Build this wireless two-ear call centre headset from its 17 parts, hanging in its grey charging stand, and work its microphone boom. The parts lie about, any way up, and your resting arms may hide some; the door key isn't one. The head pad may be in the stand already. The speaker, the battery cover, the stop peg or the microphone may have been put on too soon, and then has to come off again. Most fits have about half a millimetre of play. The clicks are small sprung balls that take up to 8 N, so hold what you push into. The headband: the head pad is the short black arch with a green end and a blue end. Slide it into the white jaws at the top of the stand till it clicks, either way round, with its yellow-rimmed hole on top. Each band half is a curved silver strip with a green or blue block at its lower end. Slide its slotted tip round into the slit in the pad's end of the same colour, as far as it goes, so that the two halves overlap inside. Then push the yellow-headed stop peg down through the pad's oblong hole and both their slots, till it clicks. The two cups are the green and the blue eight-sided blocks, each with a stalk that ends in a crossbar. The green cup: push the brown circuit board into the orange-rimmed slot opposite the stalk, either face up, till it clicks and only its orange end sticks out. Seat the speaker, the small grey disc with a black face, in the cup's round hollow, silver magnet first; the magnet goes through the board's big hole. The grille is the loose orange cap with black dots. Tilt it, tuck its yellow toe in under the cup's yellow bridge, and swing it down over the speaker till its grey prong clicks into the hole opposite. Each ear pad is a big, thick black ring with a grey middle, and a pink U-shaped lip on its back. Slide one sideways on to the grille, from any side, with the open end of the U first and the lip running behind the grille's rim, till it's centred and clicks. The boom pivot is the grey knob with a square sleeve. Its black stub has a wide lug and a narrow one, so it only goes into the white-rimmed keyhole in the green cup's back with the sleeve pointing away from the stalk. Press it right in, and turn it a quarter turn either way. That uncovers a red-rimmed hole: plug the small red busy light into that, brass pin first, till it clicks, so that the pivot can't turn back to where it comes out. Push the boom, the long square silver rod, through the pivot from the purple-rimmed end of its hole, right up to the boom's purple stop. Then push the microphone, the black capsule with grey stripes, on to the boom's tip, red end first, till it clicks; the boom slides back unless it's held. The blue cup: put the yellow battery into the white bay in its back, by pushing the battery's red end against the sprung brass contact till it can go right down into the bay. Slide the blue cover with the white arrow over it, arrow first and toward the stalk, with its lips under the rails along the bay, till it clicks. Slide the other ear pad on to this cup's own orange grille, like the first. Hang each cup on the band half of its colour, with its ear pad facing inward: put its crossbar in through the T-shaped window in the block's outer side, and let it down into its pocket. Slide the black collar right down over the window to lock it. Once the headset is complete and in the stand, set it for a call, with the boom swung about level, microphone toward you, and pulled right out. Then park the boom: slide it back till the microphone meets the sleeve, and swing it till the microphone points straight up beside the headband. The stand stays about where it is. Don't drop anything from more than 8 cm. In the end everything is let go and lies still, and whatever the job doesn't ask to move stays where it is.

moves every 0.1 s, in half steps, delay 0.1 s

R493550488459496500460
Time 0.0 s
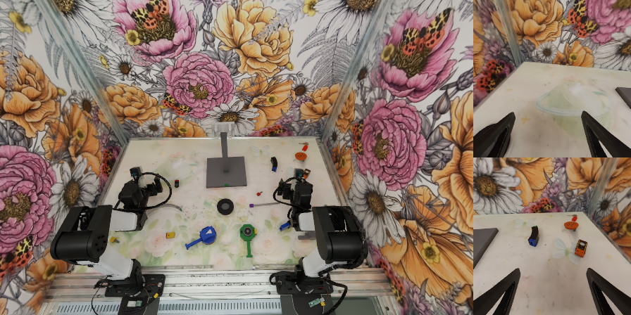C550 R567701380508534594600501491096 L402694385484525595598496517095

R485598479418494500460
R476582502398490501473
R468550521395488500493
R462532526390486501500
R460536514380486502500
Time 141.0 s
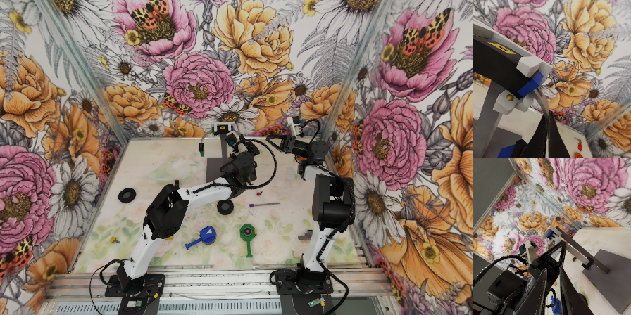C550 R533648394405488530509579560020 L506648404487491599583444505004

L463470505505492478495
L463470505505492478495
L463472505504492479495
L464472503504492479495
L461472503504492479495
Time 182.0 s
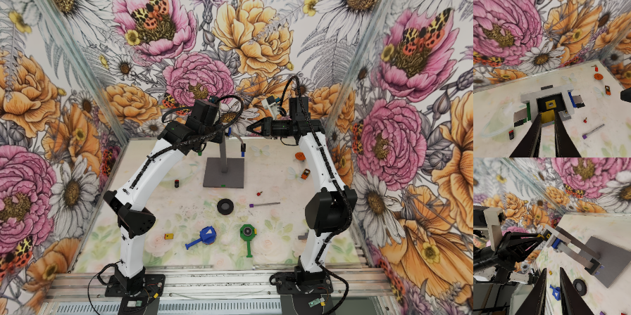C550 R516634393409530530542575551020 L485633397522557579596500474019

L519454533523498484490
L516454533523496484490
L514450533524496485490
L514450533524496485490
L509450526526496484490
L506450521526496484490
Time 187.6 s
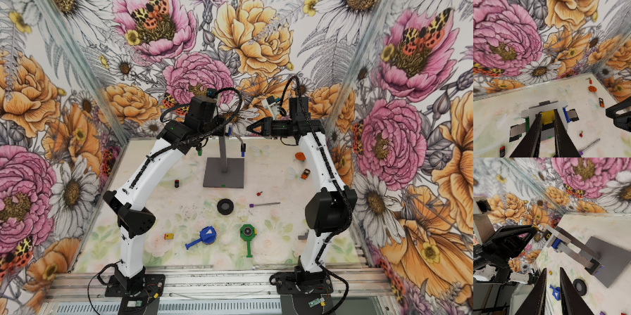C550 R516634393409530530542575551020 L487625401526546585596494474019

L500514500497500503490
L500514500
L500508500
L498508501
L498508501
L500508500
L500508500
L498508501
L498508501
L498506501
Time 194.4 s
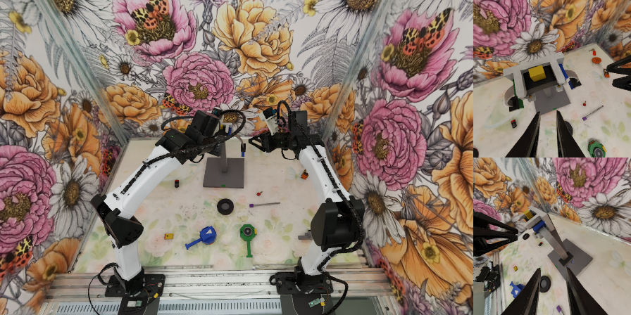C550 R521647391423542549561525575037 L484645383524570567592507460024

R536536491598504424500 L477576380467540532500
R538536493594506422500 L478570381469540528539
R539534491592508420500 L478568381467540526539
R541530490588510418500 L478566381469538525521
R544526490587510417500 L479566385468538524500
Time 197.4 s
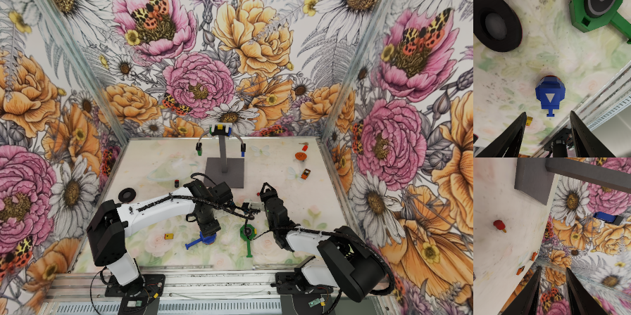C550 R535687367493523597473406520037 L476698327499600501549502413063

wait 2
L507522505502500496500
L511540507504500492500
L511548507502502490500
L505550503501500494500
L503542503
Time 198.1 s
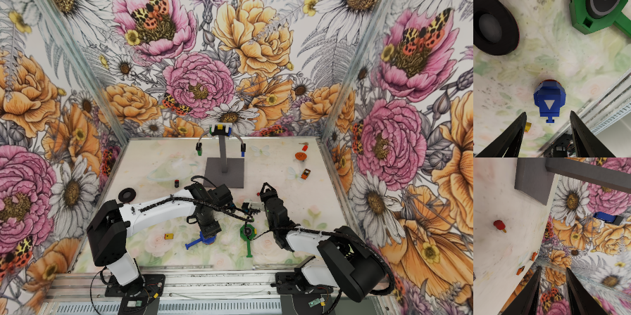C550 R535687367493523597473406520037 L476703327501600501548501412063

L501540502
L497538500500500500500
L497530500
L496530498497500503500
L492532496
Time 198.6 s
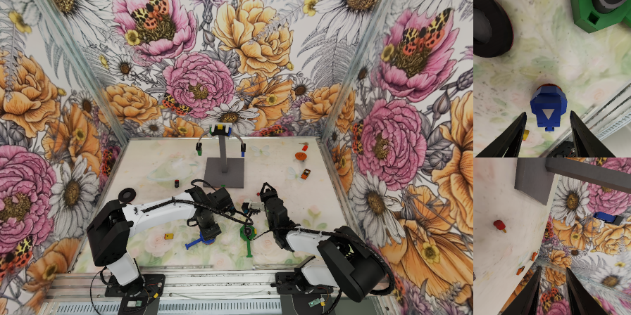C550 R535687367493523597473406520037 L477706327502600502548501412063

L488534494495500507500
L485538491495500509500
L489534493495500507500
L488532494495500507500
L489530496497500505500
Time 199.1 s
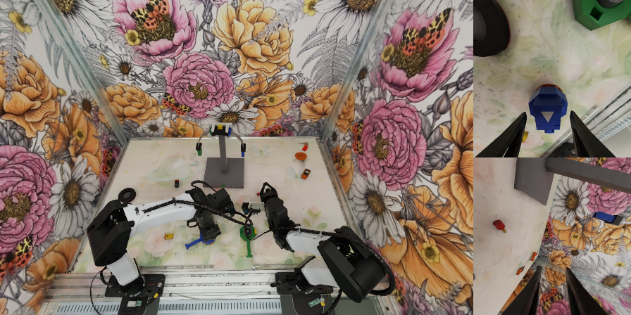C550 R535686367493523597473406520037 L476708327502600501548500412063

L491528495497500505500
L492526496497500505500
L492524496497500505500
L493522498497500505500
L495514497
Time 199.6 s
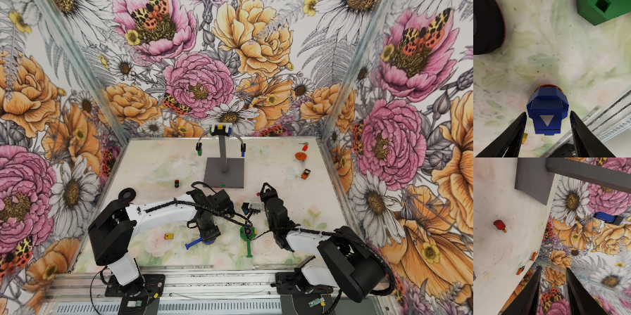C550 R535687367493523597473406520037 L475711326500600500548500412063

L497506500
hold
L500500500500500500460
L500500500500500500460
L500500500500500500460
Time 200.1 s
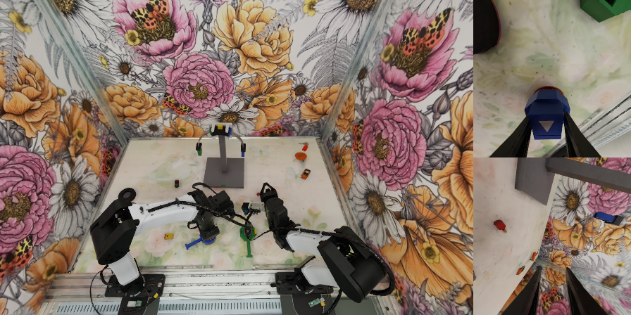C550 R535687367493523597473406520037 L475711326500600500548500412037

L497502500501500502463
L497502500501500502463
L497502500501500502463
hold
hold
L496502501
L496502501
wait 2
R488508476495494497500 L484468490495492507490
R475516453492488493500 L471432483490482510490
R448510423493476495500 L475392495488456504490
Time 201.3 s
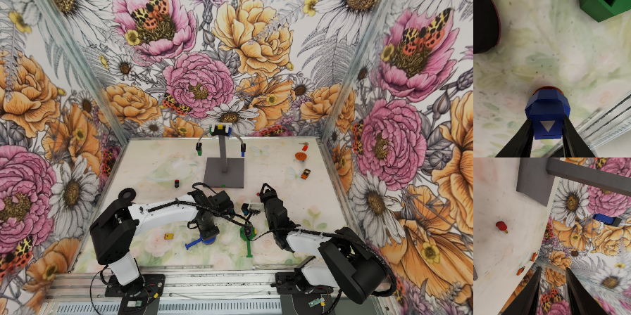C550 R531687363487524596471406519037 L474709325496600497551500414037

R433504410497470497500 L489356512491434495490
R415494404501462502500 L501348533495412484490
R405490407503458503500 L501356540493400482490
R395492412501456504500 L499380540489394480490
R391494416500454503500 L501400540485392479490
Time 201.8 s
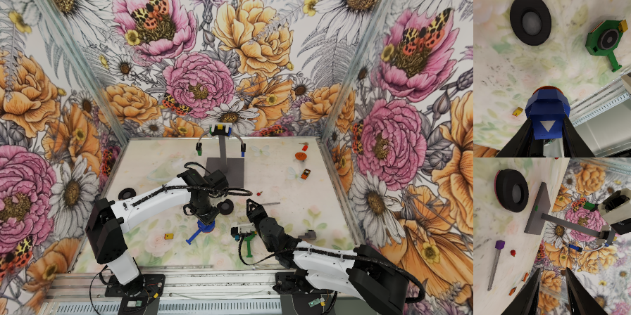C550 R512684344457521588468405507037 L475687335506600498584493445037

R396498432500460503500 L504426543482390478490
R402492448501464504500 L509442549480392478490
R421488485502478506500 L514464556479392474490
R438484512503490507500 L516476561480392472490
R460482520503498507500 L513494561480396472490
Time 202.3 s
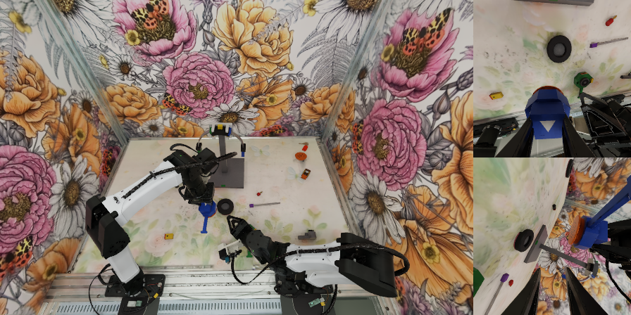C550 R496689334439527575463407503037 L474680345519598497598482509037

R476480515503500507500 L517508566482400471490
R486474511505502509500 L513528557481414474490
R489476512505502509500 L508540548481426477490
R489476512505502506500 L504536533485446484490
R489478512505502506500 L502530524488462489490
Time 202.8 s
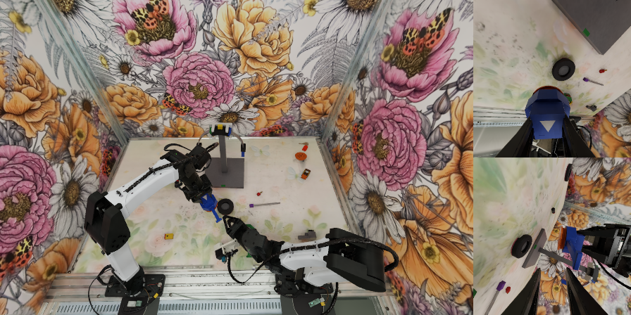C550 R494689334438526574464407502037 L471688354528596498579479558037

R490480513504502505500 L508510519494478489490
R490480513504502505500 L510496515497486490490
R493484511 L510486512500492490490
R495490507 L510484510501494492490
R498498501 L509484508501494492490
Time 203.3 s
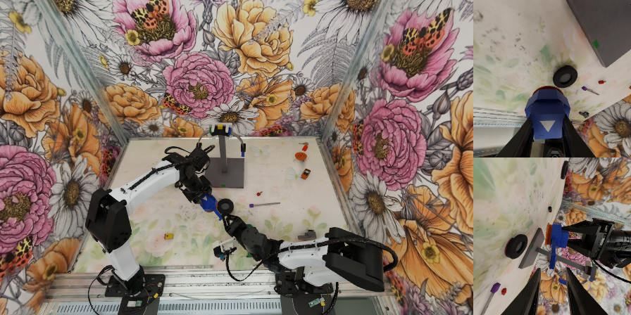C550 R493687336438524575465406501037 L471691355529596497573480565037

L508484509501496492490
L506486508502496493490
L505486506503498495490
L505488506
L505488503
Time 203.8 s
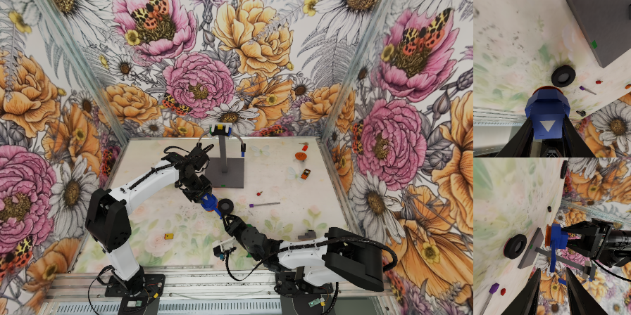C550 R493687336438523575466406501037 L471691355531595497571479567037

L503490503
L503490503
L501492502
L501492502
L500494500
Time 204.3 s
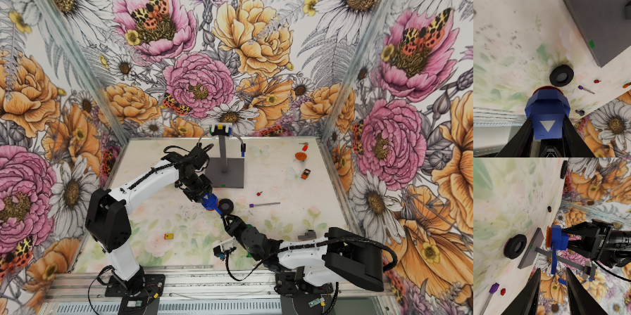C550 R493687336438523575466406501037 L472690356532595498571478566037

L500494500
L499496498
L499496498
hold
hold
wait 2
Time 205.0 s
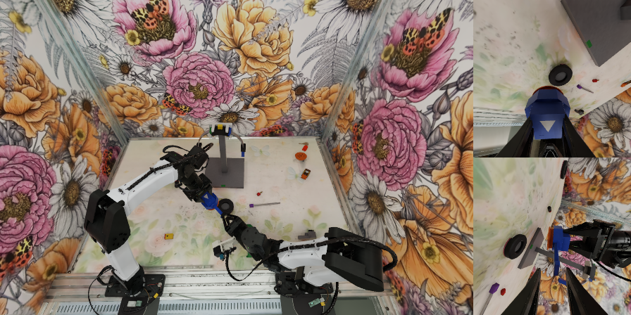C550 R493687336438523575465406501037 L472689356533595499571476566037

hold
R482492512500500513500
R468486521502502522500
R465480523502502524500
R470478524500500523500
R476478525502500519500
R480490524499500511500
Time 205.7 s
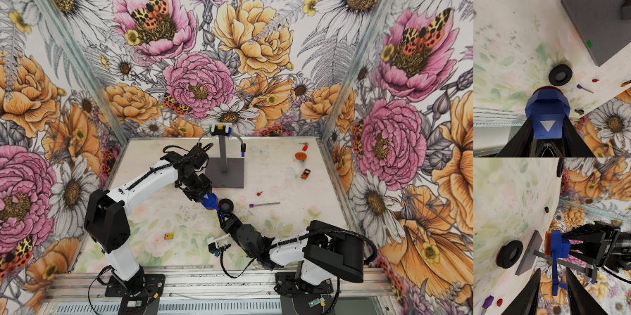C550 R488688341438519576472404501037 L472689356533595499571476566037

R483498517499498506500
R487498513
R489502512498500504500
R490504513
R491504515
